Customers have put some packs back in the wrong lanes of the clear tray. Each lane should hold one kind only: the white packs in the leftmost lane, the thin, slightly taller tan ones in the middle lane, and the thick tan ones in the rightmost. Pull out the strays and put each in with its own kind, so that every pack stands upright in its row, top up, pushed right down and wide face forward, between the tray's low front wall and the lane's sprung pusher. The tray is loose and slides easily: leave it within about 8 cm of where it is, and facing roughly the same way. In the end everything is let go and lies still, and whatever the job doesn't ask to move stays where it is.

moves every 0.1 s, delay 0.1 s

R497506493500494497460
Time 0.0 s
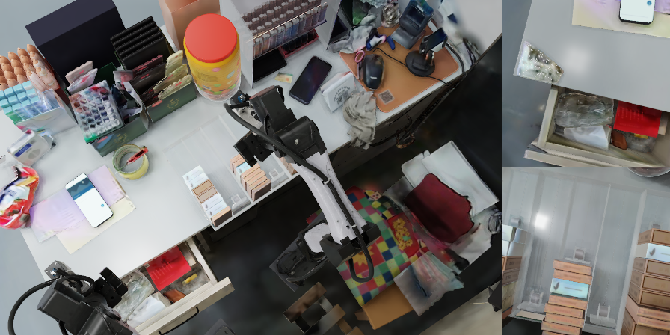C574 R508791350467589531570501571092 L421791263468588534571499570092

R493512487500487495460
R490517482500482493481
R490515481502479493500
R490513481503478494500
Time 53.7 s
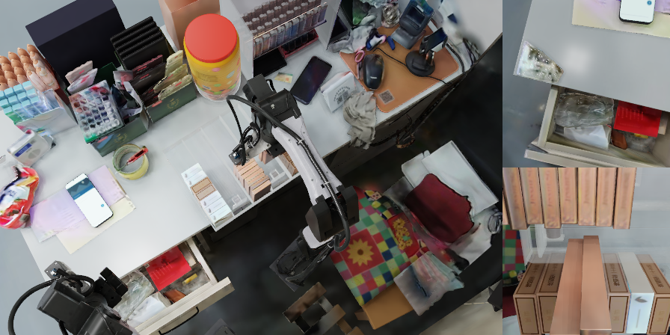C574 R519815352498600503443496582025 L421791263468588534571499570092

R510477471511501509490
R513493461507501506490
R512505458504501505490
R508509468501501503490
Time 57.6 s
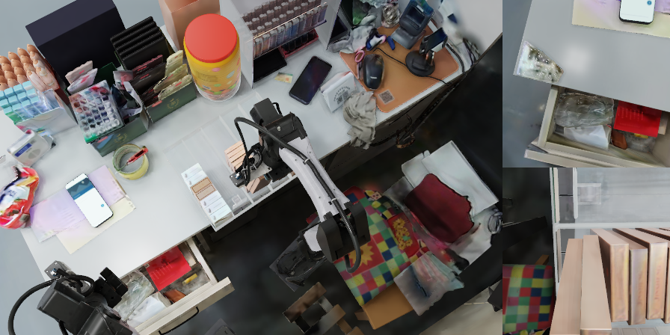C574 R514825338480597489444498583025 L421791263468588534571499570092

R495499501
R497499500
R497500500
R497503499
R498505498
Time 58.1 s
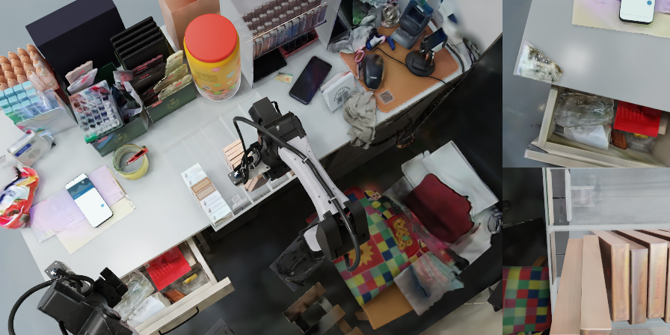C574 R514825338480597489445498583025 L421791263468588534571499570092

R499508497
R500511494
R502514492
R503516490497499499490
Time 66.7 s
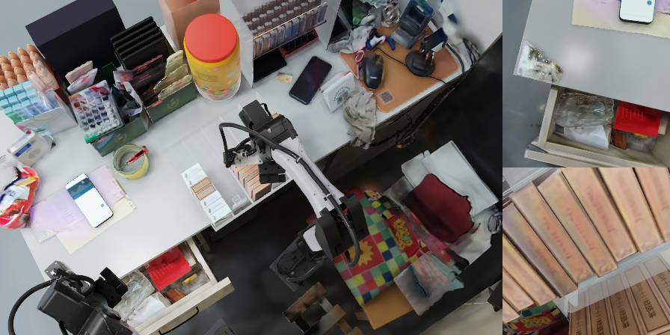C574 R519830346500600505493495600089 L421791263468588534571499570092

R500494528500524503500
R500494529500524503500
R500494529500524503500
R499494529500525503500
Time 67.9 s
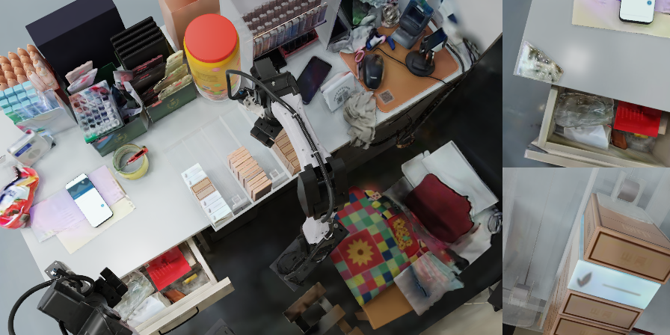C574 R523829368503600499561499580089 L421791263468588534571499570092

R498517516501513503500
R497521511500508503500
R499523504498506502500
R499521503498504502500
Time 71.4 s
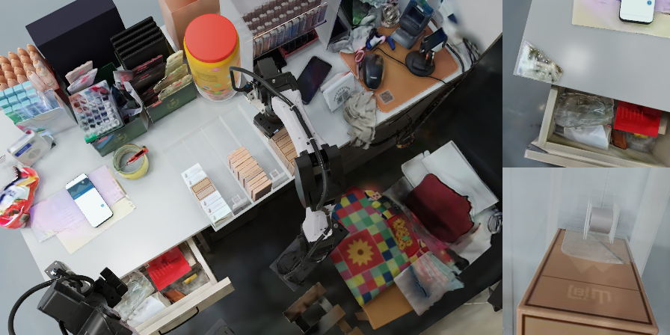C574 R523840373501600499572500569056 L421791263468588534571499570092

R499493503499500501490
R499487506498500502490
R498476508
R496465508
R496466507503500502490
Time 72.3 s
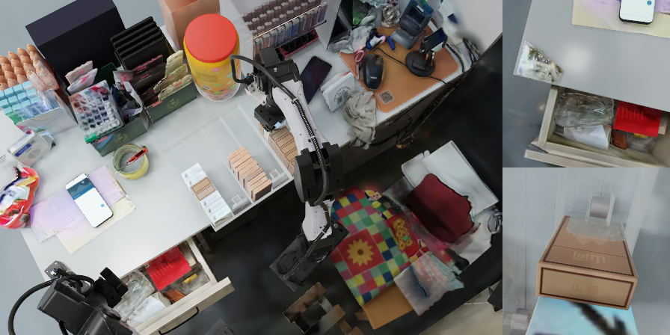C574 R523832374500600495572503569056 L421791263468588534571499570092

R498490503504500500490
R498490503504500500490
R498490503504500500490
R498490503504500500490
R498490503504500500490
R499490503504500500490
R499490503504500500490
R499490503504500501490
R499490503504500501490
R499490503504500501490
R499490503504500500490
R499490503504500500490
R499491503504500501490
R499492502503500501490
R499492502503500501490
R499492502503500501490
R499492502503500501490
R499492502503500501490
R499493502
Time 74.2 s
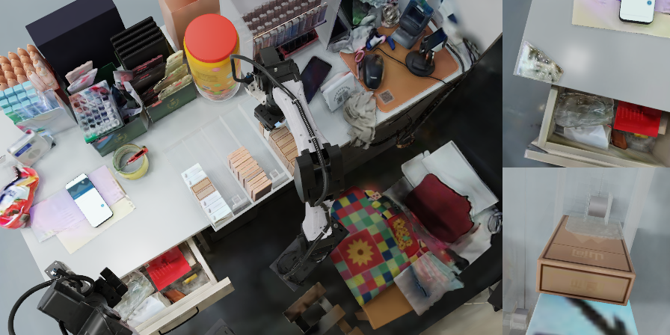C574 R523831374500600496572503569056 L421791263468588534571499570092

R499496501
hold
hold
hold
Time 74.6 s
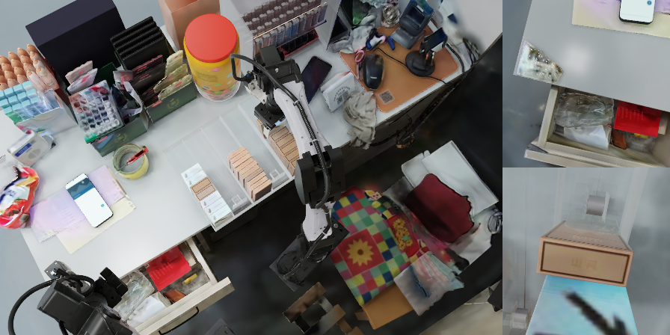C574 R523829375499600499572501569056 L421791263468588534571499570092

hold
R499502500497500503490
R498503499495500506490
R486503491496500504490
R476505482498499502490
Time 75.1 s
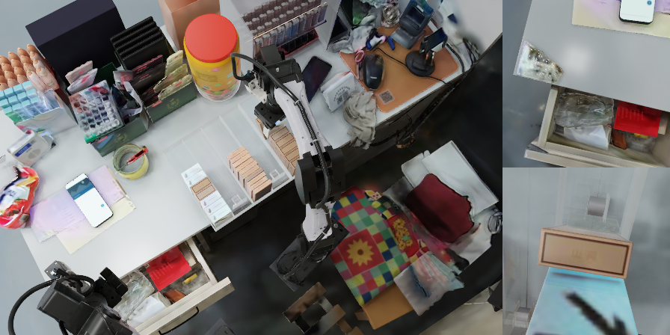C574 R523828375498600498573503569056 L421791263468588534571499570092

R466505475499499499490
R461506468500500496490
R475508476499502496490
R488511483498504496490
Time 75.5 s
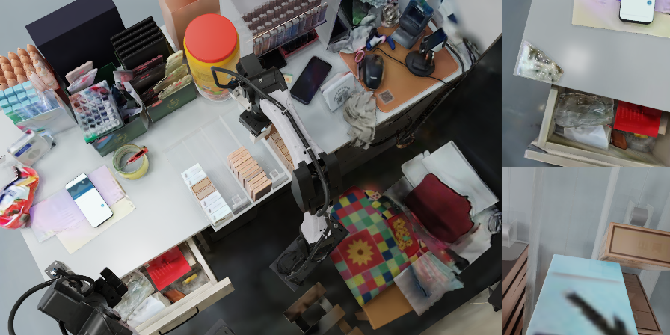C574 R512827369498600502570500571056 L421791263468588534571499570092

R495512488498504496490
R497509490498503496490
R499506492498501497490
R503498495497501498490
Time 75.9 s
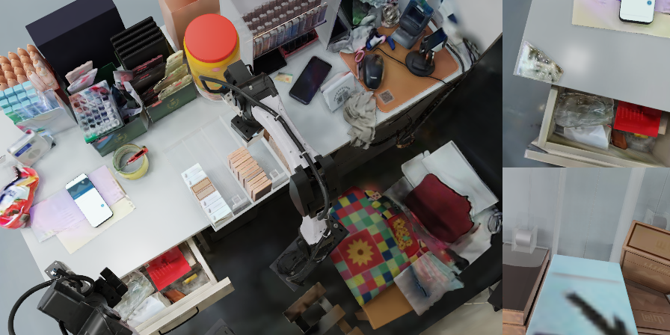C574 R508827367499600503572499570056 L421791263468588534571499570092

R505489497497501498490
R506471498500501501490
R506460499502501503490
R505465488505500505490
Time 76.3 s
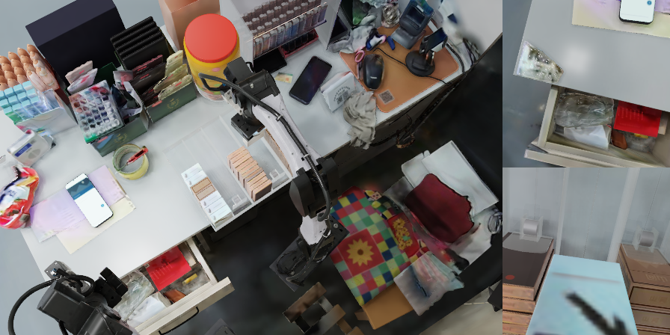C574 R509820366499600503572499569056 L421791263468588534571499570092

R505472479507500507490
R502486465504500504490
R499502456
R495514461496500498490
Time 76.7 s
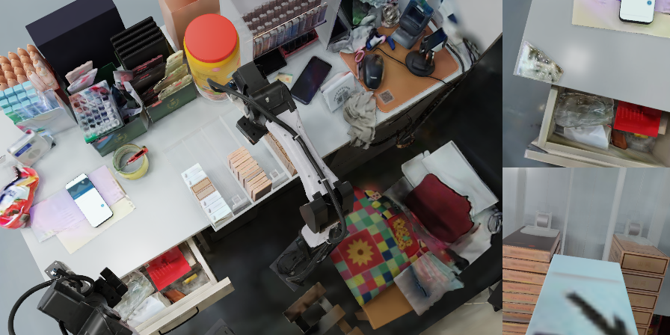C574 R510807357491598515571496570056 L421791263468588534571499570092

R495517462495502497490
R495515460496503497490
R497513463496503497490
R498512463497504497490
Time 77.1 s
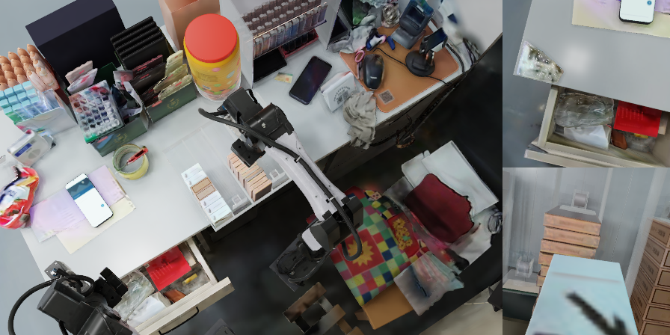C574 R507808346489599513570498571056 L421791263468588534571499570092

R499514461497504496490
R500515463496504495490
R501514463497504495490
R501515461497505495490
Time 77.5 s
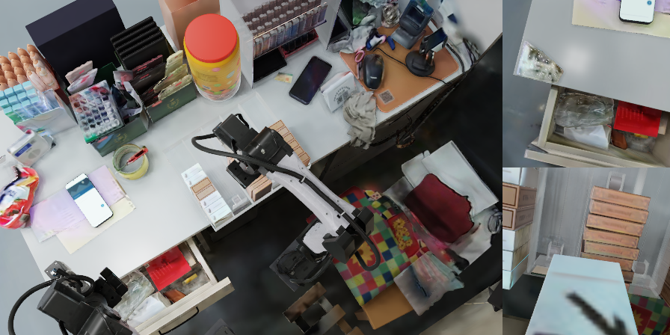C574 R504808334487598514570499572056 L421791263468588534571499570092

R502515464497505494490
R503514464498506494490
R502515463498506494490
R503515467498506493490
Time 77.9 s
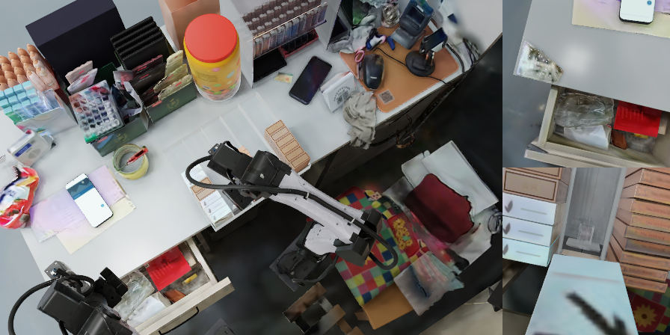C574 R501808321486598513569500573056 L421791263468588534571499570092

R504514471499506493490
R503514473500506493490
R504520477502506490490
R504526483503507488490
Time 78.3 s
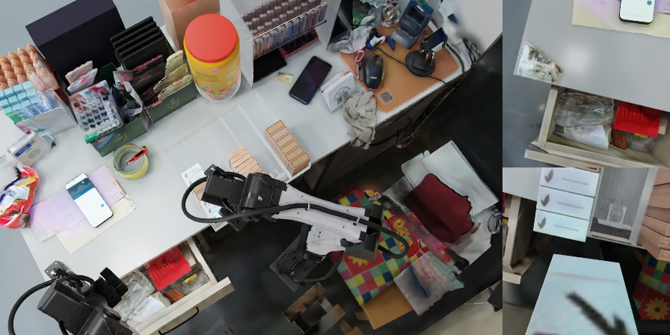C574 R500809310486598512569501573056 L421791263468588534571499570092

R497535487505507482490
R488540488506507478490
R491535494505506481490
R489533498505506483490
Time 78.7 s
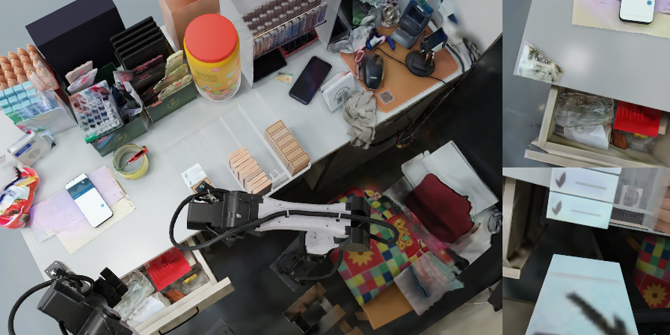C574 R496816303498599514570491571056 L421791263468588534571499570092

R484533500504504483490
R486530500503503484490
R485523512503502489490
R486514521502501494490
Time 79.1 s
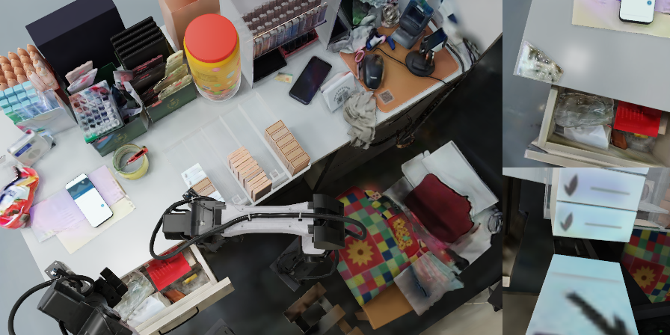C574 R491824302513598515570480568056 L421791263468588534571499570092

R484512526502500495490
R488513526502499493490
R491511522502498494490
R492509521503498495490
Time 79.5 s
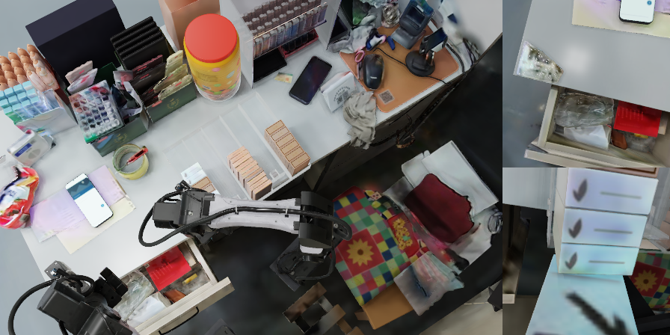C574 R486826307514598514572480567056 L421791263468588534571499570092

R493508521503498495490
R494509519504498495490
R495509518504498495490
R495509518504499496490
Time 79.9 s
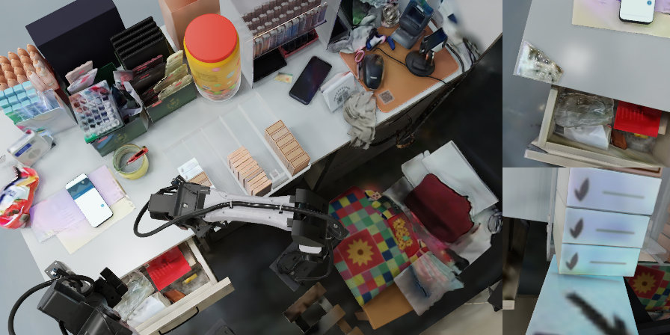C574 R484826310515598513571480568056 L421791263468588534571499570092

R494509519504499496490
R494509519504499496490
R496509517504499495490
R497509515504499495490
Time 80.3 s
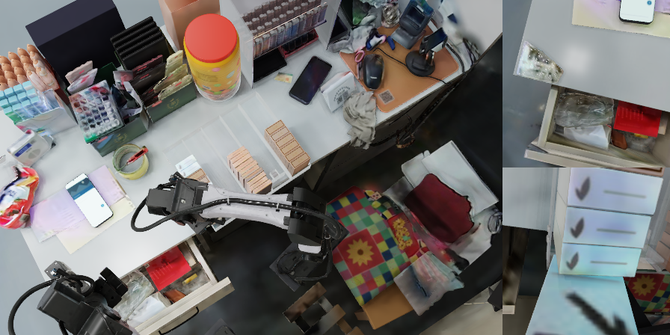C574 R483826312514598513571481568056 L421791263468588534571499570092

R498509513504499495490
R499508512504499495490
R500508512504499495490
R500508512504499495490
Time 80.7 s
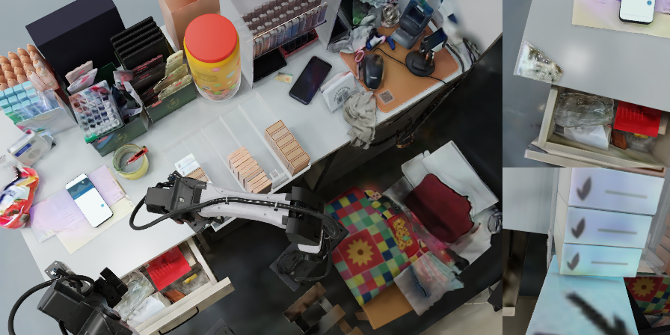C574 R482827312514598513571481568056 L421791263468588534571499570092

R500508512504499495490
R500508512504499495490
R500508512504499495490
R501507510504499496490
R501504508504500498490
R501502505503500499490
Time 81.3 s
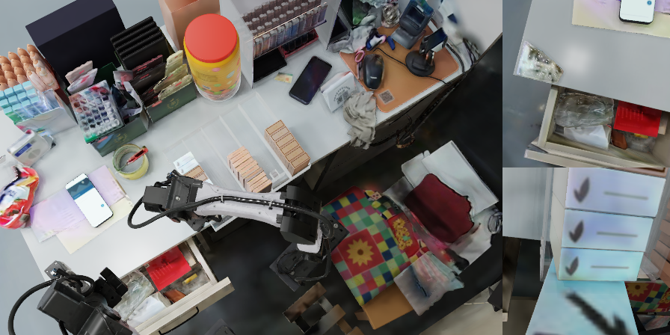C574 R482828314517597514570477568056 L421791263468588534571499570092

R501502504
R501502503
R501502503
R501502503
R501502503
R501502503
R502502503
R502502502
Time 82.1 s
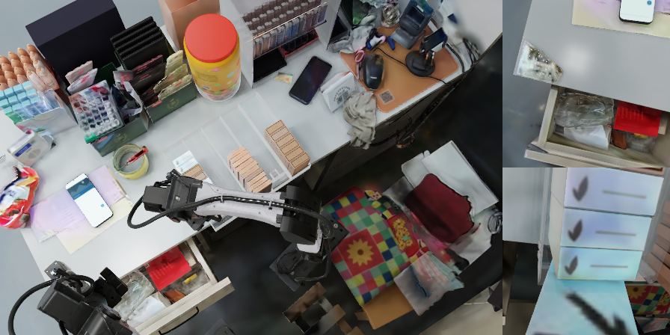C574 R482828315517597516569477568056 L421791263468588534571499570092

R502502501
R502502501
R502502500
R502502500
R502502500
R502502500
R503505500
R504508500
R505511500
R507512498
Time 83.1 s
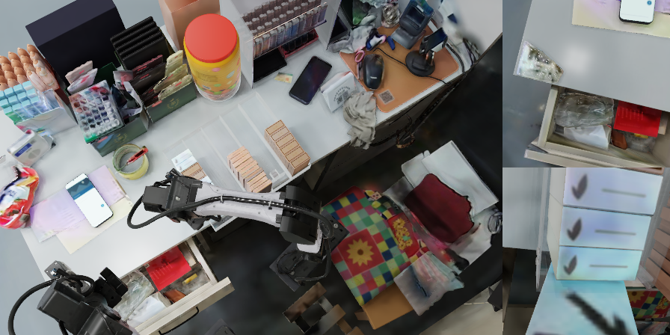C574 R481829316517597518569476568056 L421791263468588534571499570092

R508511498
R508510497
R508509496
R508508496
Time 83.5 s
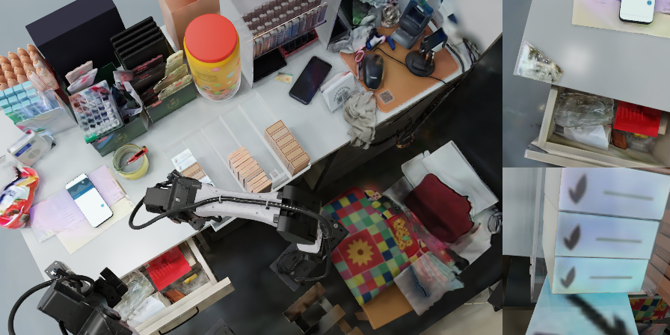C574 R482833316518597519569474568056 L421791263468588534571499570092

R508505495
R504502494
R501500493
R499500491
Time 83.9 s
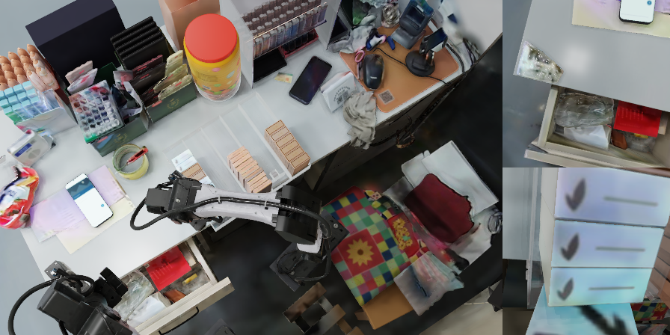C574 R483834317519596519569473567056 L421791263468588534571499570092

R497500489
R495500488497501500490
R493500487497501500490
R491499485497500500490
R490499484496500501490
R490498484496500501490
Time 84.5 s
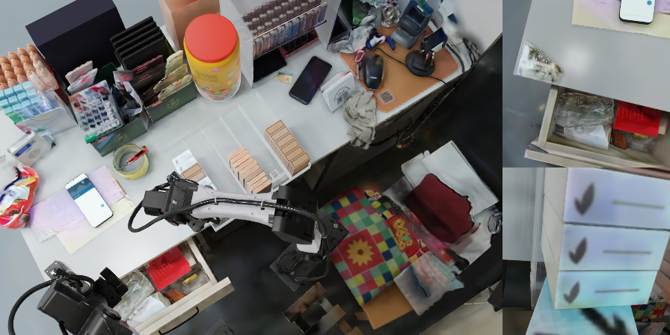C574 R481835316520596519569472567056 L421791263468588534571499570092

R490498484496501502490
R491497484496501502490
R495500485497500503490
R498502485498500503490
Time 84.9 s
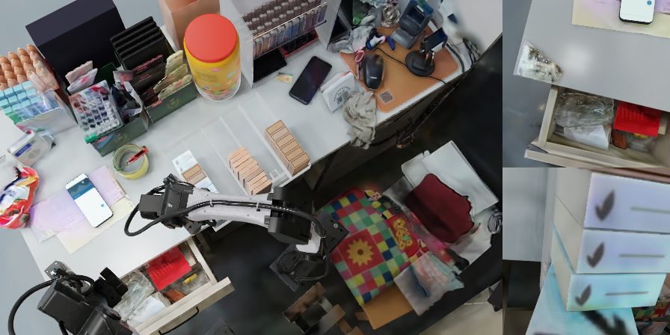C574 R480835315520596520569472567056 L421791263468588534571499570092

R501504485498499504490
R502505485498499504490
R504503485496499506490
R506500484494499509490
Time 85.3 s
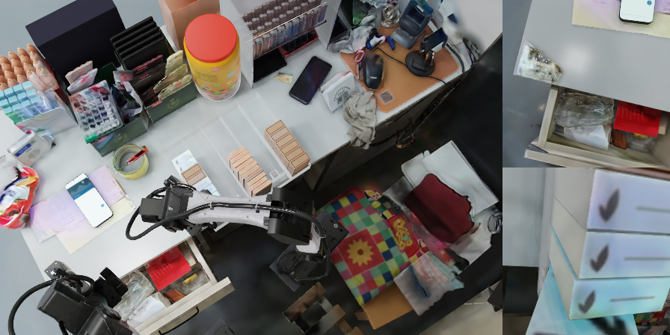C574 R480837315520595523569470566056 L421791263468588534571499570092

R507499484492499510490
R508500484490499510490
R509500484489499510490
R508500484489499507490
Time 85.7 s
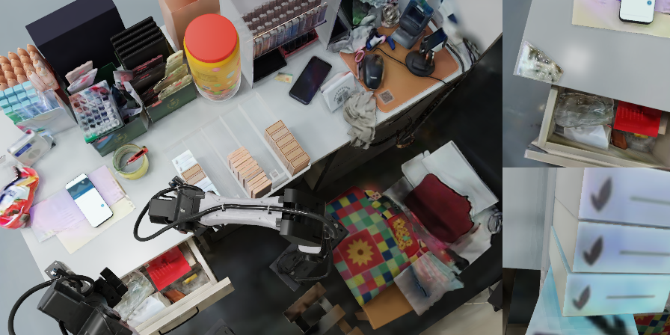C574 R482838314510597523571477566055 L421791263468588534571499570092

R508500484489498506490
R510502484488498507490
R511502485488498508490
R512501485488498508490
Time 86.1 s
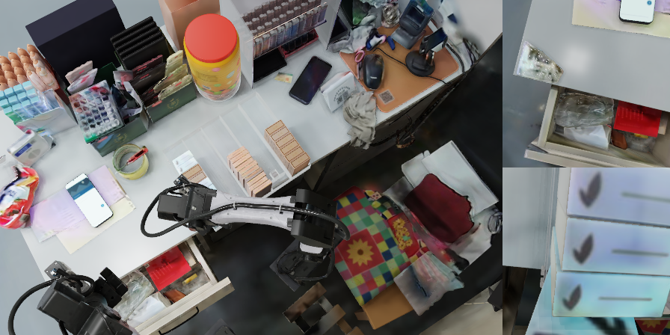C574 R483838314505598520573483567055 L421791263468588534571499570092

R513502486488497507490
R513502486488497507490
R511502486489497506490
R510503486491497504490
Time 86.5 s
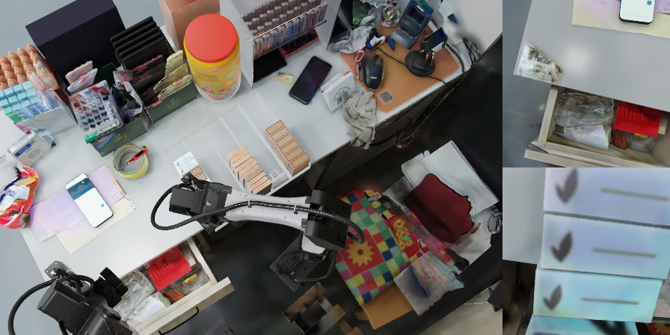C574 R485839315497599516573492567055 L421791263468588534571499570092

R510506486492497502490
R510508487492498501490
R510507487493498501490
R509504488493499501490
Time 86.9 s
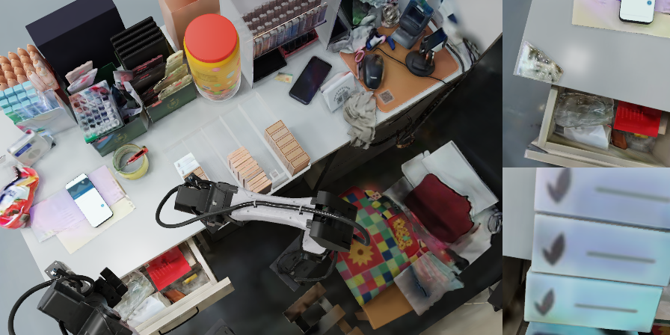C574 R486840314494599513573495568055 L421791263468588534571499570092

R509503488494498500490
R508503488494498499490
R508503488494498499490
R508503488494498499490
R508503488494498499490
R508503488494498499490
R507503489494499499490
